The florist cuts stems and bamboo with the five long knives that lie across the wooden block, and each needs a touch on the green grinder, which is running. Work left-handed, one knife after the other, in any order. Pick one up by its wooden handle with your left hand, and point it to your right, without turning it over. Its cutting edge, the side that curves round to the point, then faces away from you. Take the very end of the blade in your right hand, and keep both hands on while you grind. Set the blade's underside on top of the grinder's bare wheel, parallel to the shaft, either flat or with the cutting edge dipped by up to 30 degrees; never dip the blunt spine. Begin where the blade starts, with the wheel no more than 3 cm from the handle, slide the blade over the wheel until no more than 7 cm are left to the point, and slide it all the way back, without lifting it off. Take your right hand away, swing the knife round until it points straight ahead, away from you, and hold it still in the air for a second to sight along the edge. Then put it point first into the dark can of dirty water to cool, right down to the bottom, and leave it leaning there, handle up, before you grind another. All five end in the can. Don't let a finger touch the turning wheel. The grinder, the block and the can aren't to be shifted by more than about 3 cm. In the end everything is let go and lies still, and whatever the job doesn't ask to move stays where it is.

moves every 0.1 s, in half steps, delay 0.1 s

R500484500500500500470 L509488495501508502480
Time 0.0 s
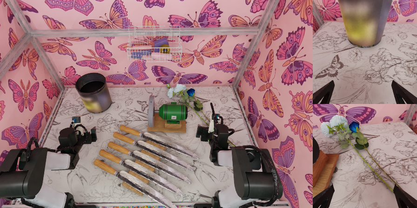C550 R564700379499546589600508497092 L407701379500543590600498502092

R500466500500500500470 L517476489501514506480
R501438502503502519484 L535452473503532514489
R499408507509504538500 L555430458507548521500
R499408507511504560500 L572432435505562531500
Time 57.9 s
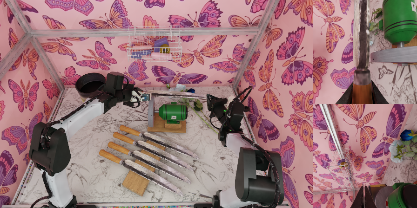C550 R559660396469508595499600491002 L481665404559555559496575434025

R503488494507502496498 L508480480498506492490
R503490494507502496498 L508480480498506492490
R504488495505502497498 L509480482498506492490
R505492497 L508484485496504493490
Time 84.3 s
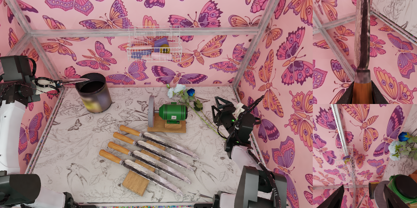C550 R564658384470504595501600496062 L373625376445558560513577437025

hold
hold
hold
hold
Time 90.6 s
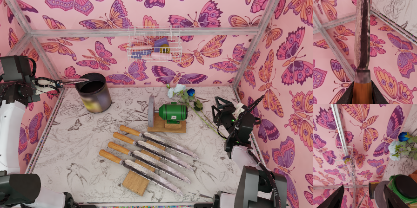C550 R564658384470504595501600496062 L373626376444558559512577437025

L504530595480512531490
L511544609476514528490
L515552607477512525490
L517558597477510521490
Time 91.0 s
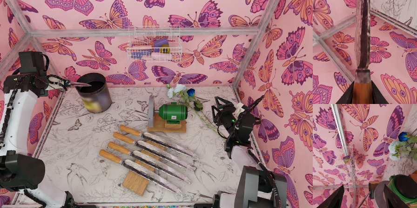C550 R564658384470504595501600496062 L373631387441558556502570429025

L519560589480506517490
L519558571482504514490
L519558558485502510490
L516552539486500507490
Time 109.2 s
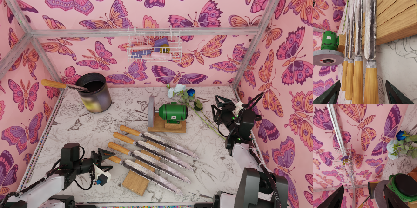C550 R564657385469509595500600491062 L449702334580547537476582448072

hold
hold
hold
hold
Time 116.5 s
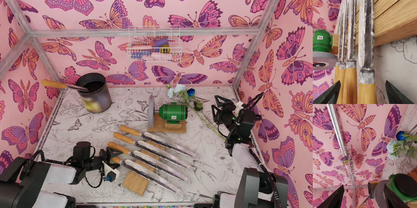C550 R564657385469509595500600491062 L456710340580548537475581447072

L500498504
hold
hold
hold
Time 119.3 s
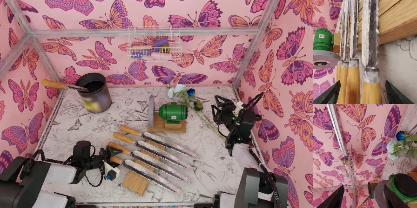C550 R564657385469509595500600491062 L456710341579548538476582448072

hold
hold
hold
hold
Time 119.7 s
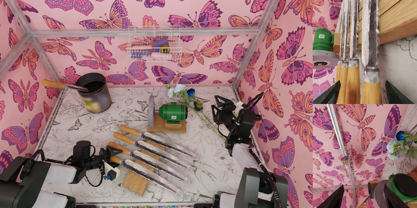C550 R564657385469509595500600491062 L456710341579548538476582448072

hold
hold
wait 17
L497508495500500500476
L495516491500502500476
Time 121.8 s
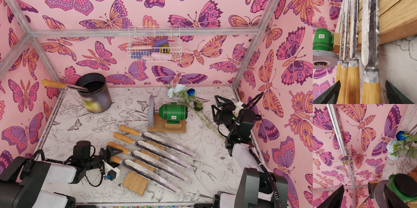C550 R564657385469509595500600491062 L456710341579548538476582447067

L495516491500502500460
L495510491502502499460
L499500494504502498464
L500496496504500498476
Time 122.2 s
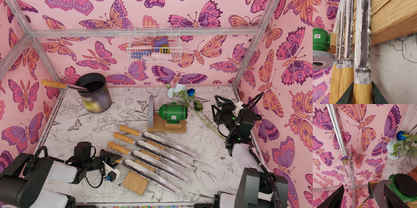C550 R564657385469509595500600491062 L456712340579549536475580446025

L500496496504500498476
L498498496504500498476
L501486488490500489490
L502474478476498481490
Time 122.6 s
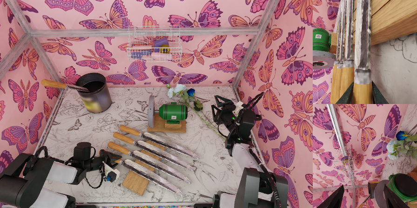C550 R564657385469509595500600491062 L455712340579549537475581447025

L502442483473494474490
L507408492475490465490
L508374525488486468490
L507356553496480475490
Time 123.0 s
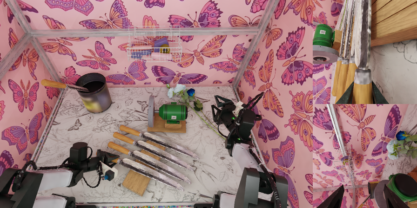C550 R564657385469509595500600491062 L454708339579548539481579441025

L509354588503478485490
L506362607507474496490
L505380619505474502490
L505390623504474507490
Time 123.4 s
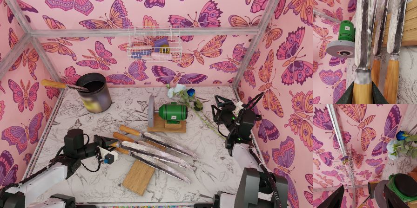C550 R564657385469509595500600491062 L454686352576541550491583445025

L505396631501474506490
L506394634501474506490
L508396638498474505490
L512400640496474505490
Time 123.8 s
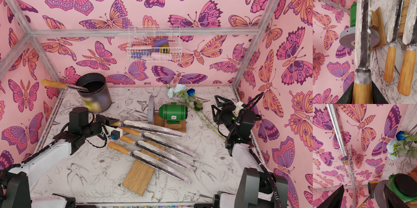C550 R564657385469509595500600491062 L455675372567548557490581443025

L525408640494474501490
L537414641492474497490
L571428619495478494490
L599438600499480489490
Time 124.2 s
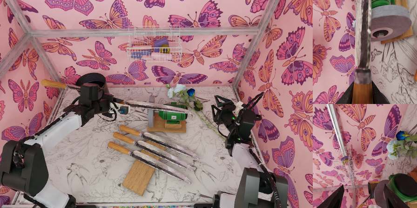C550 R564657385469509595500600491062 L458668392558555560491578438025

L607444559506488486490
L604442532511494483490
L577438514516496483490
L561426513519498481490
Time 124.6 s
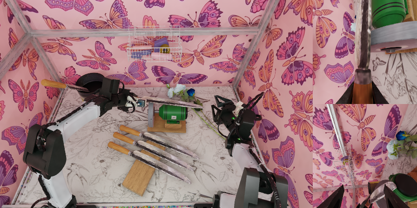C550 R564657385469509595500600491062 L475672401555561557490573433025

L540416520521496480490
L525412527523494479490
L518410531523494479490
L517410532523494479490
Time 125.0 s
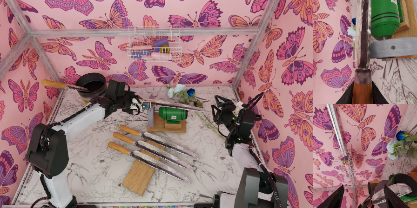C550 R564657385469509595500600491062 L479673399555562556488572432025

L518408531523496479490
L518408531523496479490
L517414527521496480490
L513434520519498484490
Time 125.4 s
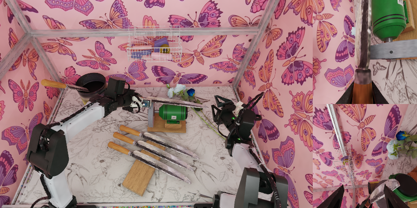C550 R564657385469509595500600491062 L480670400555560558490574433025

L510456511514498488490
L506472503510500493490
L504480500507502496490
L503488496
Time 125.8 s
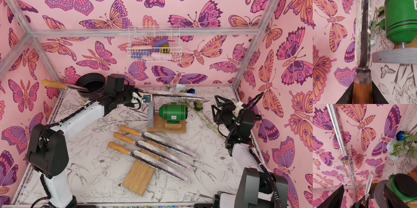C550 R564657385469509595500600491062 L481664404558552563497578438025

L502492495
L500494496
L499496494
L499496494
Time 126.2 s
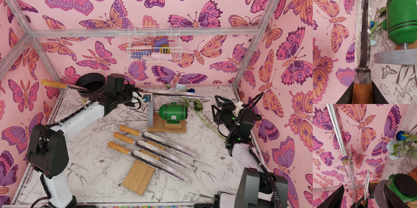C550 R564657385469509595500600491062 L482663404558551563497579439025

L500496496
L500496496
L498496496
L498498496
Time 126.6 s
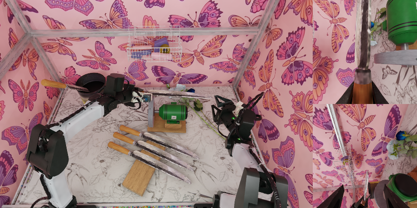C550 R564657385469509595500600491062 L482662404559551563497579439025

hold
L499506498
L499508498
L500508500
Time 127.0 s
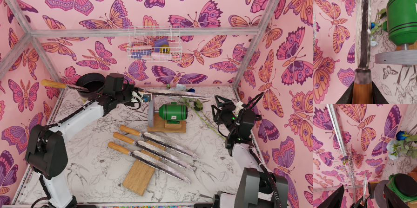C550 R564657385469509595500600491062 L482662403559550563497580440025

L500504500
hold
hold
hold
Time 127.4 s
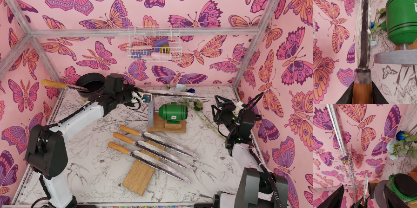C550 R564657385469509595500600491062 L482662403559550563497580440025

hold
hold
hold
hold
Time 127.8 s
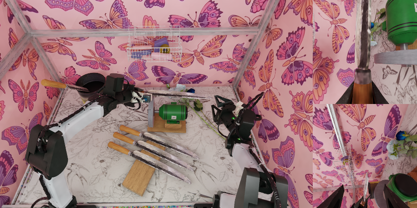C550 R564657385469509595500600491062 L482662403559550563497580440025

hold
hold
hold
hold
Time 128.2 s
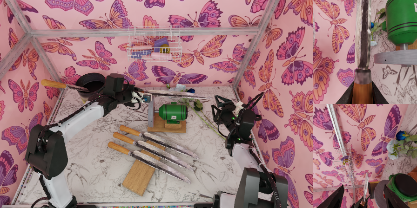C550 R564657385469509595500600491062 L482662403559550563497580440025

hold
hold
hold
hold
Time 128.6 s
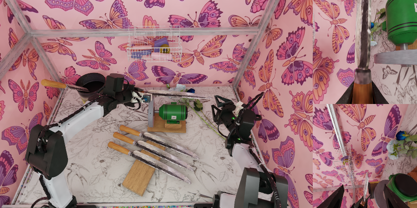C550 R564657385469509595500600491062 L482662403559550563497580440025

hold
hold
hold
hold
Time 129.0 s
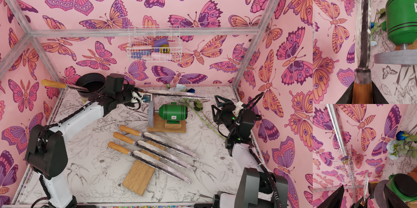C550 R564657385469509595500600491062 L482662403559550563497580440025

hold
hold
hold
hold
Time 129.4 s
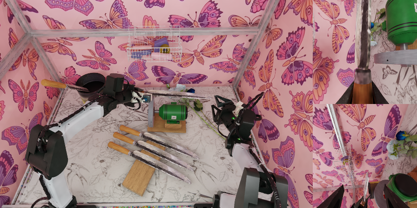C550 R564657385469509595500600491062 L482662403559551563497580439025

hold
hold
hold
hold
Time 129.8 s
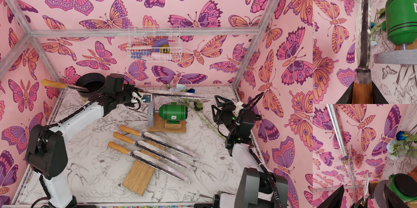C550 R564657385469509595500600491062 L482662403559551563497579439025

hold
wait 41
R495504512501502502500
R490510523
R484512542500504504500
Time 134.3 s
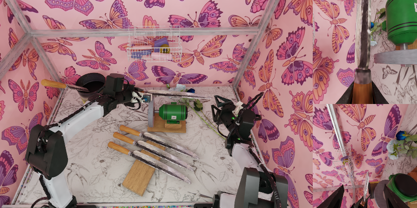C550 R563658385469509595500600490062 L482662403559551563497580439025

R485508557503506505500
R490490559506506503500
R495472556510506502500
R502462539512506501500
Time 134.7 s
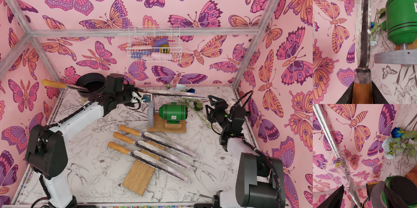C550 R559664392469513594498599486062 L482662403559551563497580439025

R504464525512506501500
R505472513509504500500
R506478511507504501500
R503480510506502499460
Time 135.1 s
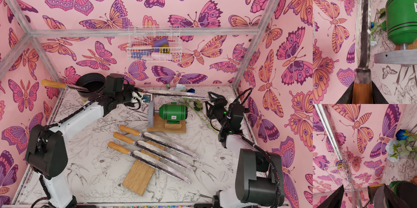C550 R559662395470511595498599488062 L482662403559551563497580439025

R503480510506502499460
R502482508506502499460
R501486506504500500477
R501494502503500501491
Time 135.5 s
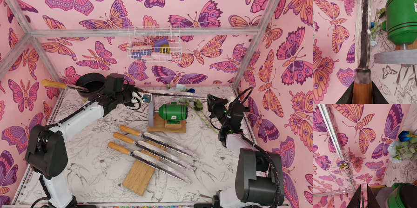C550 R559660396471509595498600490006 L482662403559551563497579439025

hold
hold
hold
R500512504494500501498 L500516504496500500490
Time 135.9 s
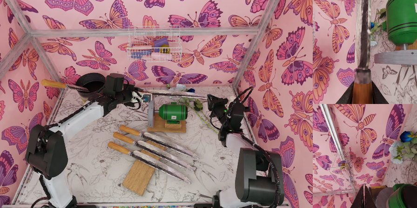C550 R559660396471508595498600491003 L482662403559550563497579439025

R500522509488500499498 L499530507491500500490
R501538515484500499498 L499548512484500499490
R500556518477498499498 L501568515477500499490
R501564515474498498498 L502574512475500499490
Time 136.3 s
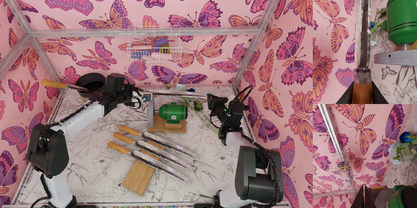C550 R560661398471510595498599489003 L482664404559552563498578437025

R500562513472498499498 L502574508477502499490
R498542505479498499498 L499552503484502499490
R498526501487500500498 L500532500489502501490
R498516496491500500498 L501520497494502501490
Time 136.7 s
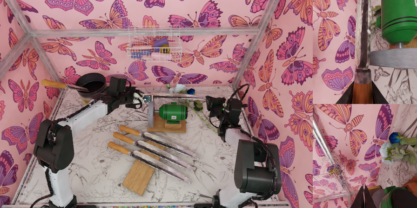C550 R560668401470519594500598480003 L482672406559556558500572430025

R498514496491500500498 L499516498
R498514496493500499498 L497516499
R498514496493500499498 L497518499
R498514496494500501498 L501516497
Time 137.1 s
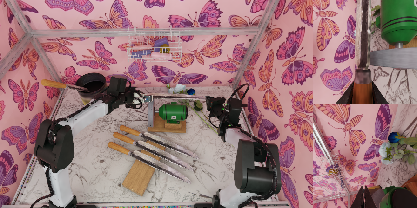C550 R560668401470520593500598479003 L482672406559557558500571430025

R498510496 L502512499
R498506496 L502508499
R499504498 L500504500
hold
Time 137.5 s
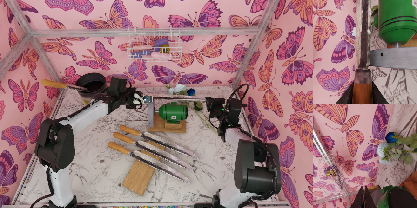C550 R560669400471522593500597477003 L482674406559558556500570428025

hold
hold
hold
hold
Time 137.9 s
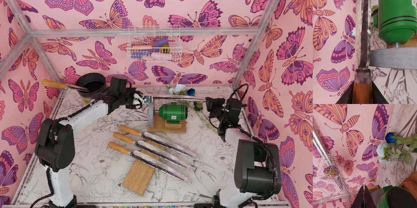C550 R560669400471522593500597477003 L482674406559558556500569428025

hold
hold
hold
hold
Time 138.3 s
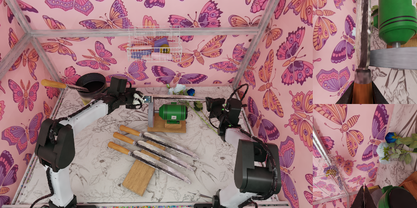C550 R560669400471522593500597477003 L482674406559558556500569428025

hold
hold
hold
hold
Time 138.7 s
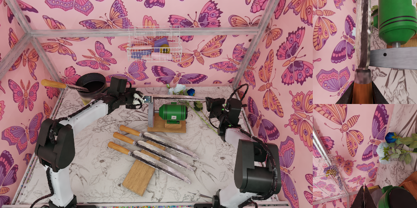C550 R560669400471522593500597477003 L482674406559558556500569428025

hold
hold
hold
hold
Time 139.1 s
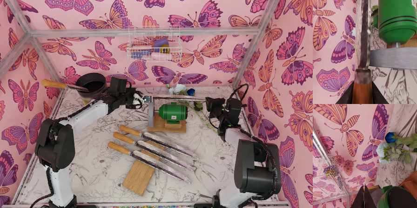C550 R560669400471522593500597477003 L482674406559558556500570428025

hold
hold
hold
hold
